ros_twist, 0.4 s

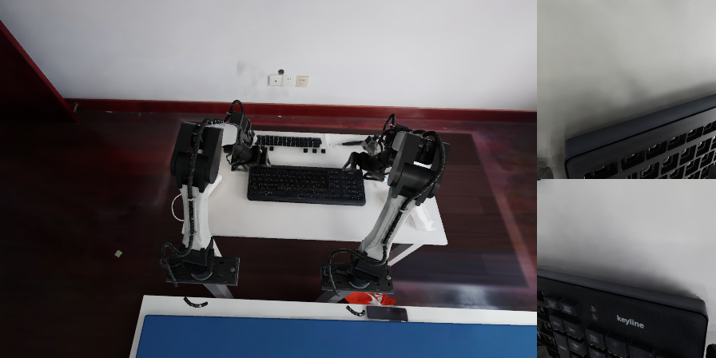R 372 -265 44, 14 46 -88, -2 -89 -46, 94. L 382 94 37, 8 -44 -89, -3 -90 44, 94. Camera -198 30 952, 50 2 -87, 5 -100 1

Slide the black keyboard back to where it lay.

right_twist: {linear: {x: -0.008, y: -0.010, z: 0.190}, angular: {x: 0.00, y: -0.41, z: 0.01}}
right_gripper: {position: 0.094}
left_twist: {linear: {x: -0.005, y: 0.013, z: 0.189}, angular: {x: -0.01, y: -0.41, z: -0.01}}
left_gripper: {position: 0.094}
